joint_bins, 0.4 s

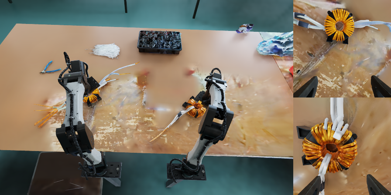R joints -18 109 91 -66 0 23, 361 -348 116, 10 -3 -99, -65 -76 -4, 71. L joints 13 91 93 -68 -1 -34, 357 316 236, 40 10 -91, 69 -69 22, 84. Camera -158 3 986, 54 -1 -84, 2 -100 2

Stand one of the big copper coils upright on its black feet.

127 136 131 130 129 134 176 129 155 140 134 121 75 213
